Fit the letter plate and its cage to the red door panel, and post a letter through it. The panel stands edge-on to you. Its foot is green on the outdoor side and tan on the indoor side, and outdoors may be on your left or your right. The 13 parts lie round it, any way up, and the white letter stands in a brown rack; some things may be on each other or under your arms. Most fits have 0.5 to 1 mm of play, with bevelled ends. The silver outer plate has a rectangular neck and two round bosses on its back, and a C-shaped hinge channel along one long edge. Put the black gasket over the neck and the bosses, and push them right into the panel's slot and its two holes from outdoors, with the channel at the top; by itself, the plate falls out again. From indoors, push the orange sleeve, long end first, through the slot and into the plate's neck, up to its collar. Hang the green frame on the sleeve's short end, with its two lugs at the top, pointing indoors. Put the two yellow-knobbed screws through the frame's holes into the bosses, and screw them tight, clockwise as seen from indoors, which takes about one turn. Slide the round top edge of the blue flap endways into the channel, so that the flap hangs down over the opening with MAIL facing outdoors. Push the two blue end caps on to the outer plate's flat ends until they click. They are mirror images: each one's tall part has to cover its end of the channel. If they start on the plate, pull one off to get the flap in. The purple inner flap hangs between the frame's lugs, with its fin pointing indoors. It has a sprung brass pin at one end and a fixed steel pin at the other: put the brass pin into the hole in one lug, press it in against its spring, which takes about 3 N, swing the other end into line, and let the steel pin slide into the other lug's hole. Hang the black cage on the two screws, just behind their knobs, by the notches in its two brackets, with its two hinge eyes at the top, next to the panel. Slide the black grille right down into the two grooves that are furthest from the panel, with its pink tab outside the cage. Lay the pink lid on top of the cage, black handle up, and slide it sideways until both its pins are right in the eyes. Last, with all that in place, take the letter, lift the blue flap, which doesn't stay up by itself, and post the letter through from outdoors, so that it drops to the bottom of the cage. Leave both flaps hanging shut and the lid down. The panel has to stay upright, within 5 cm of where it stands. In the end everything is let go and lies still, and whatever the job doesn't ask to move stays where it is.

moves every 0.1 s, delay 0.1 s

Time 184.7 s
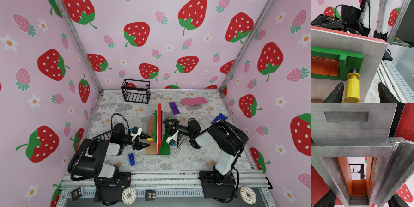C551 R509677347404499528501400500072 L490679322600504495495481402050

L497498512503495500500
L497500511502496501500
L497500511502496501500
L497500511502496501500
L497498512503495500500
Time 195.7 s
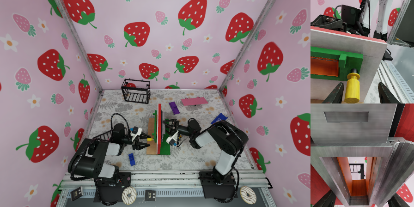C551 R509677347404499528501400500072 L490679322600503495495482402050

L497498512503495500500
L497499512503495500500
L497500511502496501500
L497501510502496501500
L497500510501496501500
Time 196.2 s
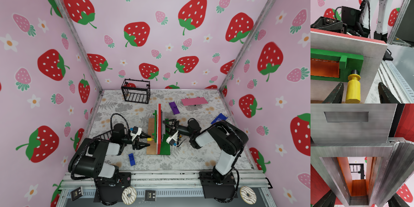C551 R509677347404499528501400500072 L490679322600503495495482402050

L497498511503495500500
L497498512504495500500
L497498512504495500500
L497500511502496501500
L497500510502496501500
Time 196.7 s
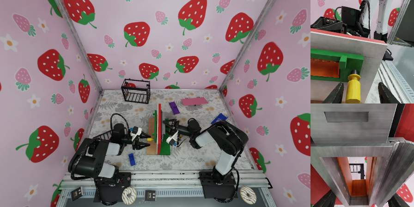C551 R509677347404499528501400500072 L490679322600503495495483402050

L497500511501496501500
L497498511503495500500
L497498512503495500500
L497498512504495500500
L497500511502496501500
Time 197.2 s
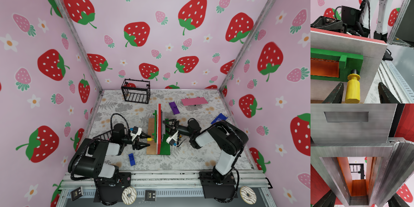C551 R509677347404499528501400500072 L490679322600503495495483402050

L497501511502496501500
L497501511502496501500
L497498512503495500500
L497498512503495500500
L497498512503495500500
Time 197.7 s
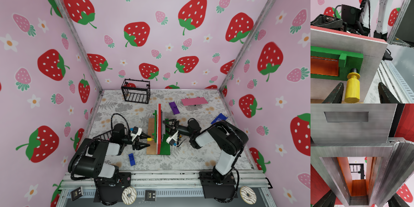C551 R509677347404499528501400500072 L490679322600503495495482402050

L497499511503496501500
L497500511502496501500
L497500511502496501500
L497498512503495500500
L497498512504495500500
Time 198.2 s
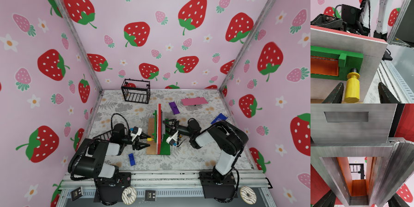C551 R509677347404499528501400500072 L490679322600504495495481402050

L497498512504495500500
L497499511502496501500
L497500511502496501500
L497500511502496501500
L497499512503495500500
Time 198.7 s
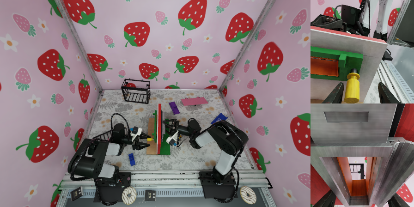C551 R509677347404499528501400500072 L490679321600504495495481402050

L497498512503495500500
L497498512504495500500
L497499511503496501500
L497500511502496501500
L497500511502496501500
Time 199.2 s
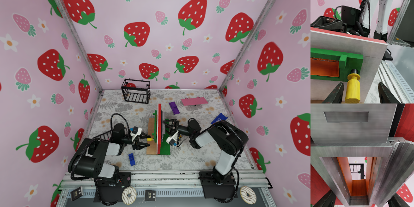C551 R509677347404499528501400500072 L490679322600503495495482402050

L497498512503495500500
L497497512504495500500
L497497512504495500500
L497499512503495500500
L497500511502495501500
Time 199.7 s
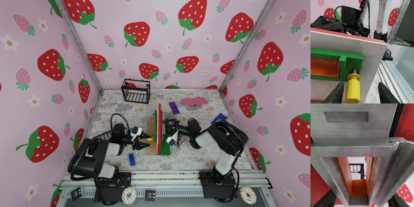C551 R509677347404499528501400500072 L490679322600503495495483402050

L497500511502496501500
L497501511501496501500
L497500511502496501500
L497498512503495500500
L497498512503495500500
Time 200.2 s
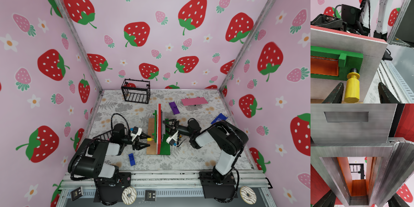C551 R509677347404499528501400500072 L490679321600504495495481402050

L497497512504495500500
L497499511503496501500
L497500511502496501500
L497500511502496501500
L497498512503495500500
